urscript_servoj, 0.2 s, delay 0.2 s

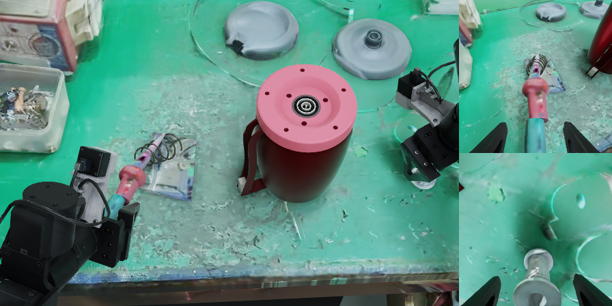R joints -1 137 124 -69 -8 -32, 499 -289 50, 12 15 -98, 53 -84 -6, 80. L joints -21 83 40 10 -1 -1, 387 174 118, 79 -27 -55, -32 -95 -1, 61. Camera -2 3 855, 54 2 -84, 1 -100 -1
servoj([-0.0090, 2.3995, 2.1697, -1.2036, -0.1407, -0.5664]) # right
rq_move(35) # right
servoj([-0.3582, 1.4446, 0.7004, 0.1689, -0.0224, -0.0196]) # left
rq_move(85) # left

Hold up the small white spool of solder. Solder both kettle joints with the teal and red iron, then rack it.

servoj([-0.0082, 2.4292, 2.3661, -1.3727, -0.1409, -0.5654]) # right
rq_move(32) # right
servoj([-0.3634, 1.2296, 0.6878, -0.0589, -0.0190, -0.0130]) # left
rq_move(83) # left
